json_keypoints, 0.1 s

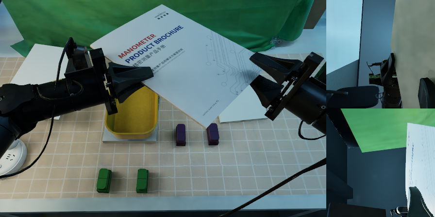R 284 -156 398, 71 71 -1, -10 9 -99, 34. L 267 41 397, 35 -93 -5, 8 -2 100, 5. Camera -4 5 732, 52 1 -86, 1 -100 -1
{"right": {"points": [199.4, -241.0, 398.9, 286.8, -158.5, 424.8, 281.3, -153.4, 371.8]}, "left": {"points": [224.8, 153.6, 403.0, 268.2, 41.2, 409.9, 266.2, 41.7, 384.9]}}

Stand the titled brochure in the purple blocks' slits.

{"right": {"points": [175.6, -263.4, 399.0, 267.3, -185.2, 423.7, 261.8, -180.6, 369.8]}, "left": {"points": [222.3, 154.6, 406.5, 264.8, 42.1, 412.4, 263.4, 42.3, 392.5]}}
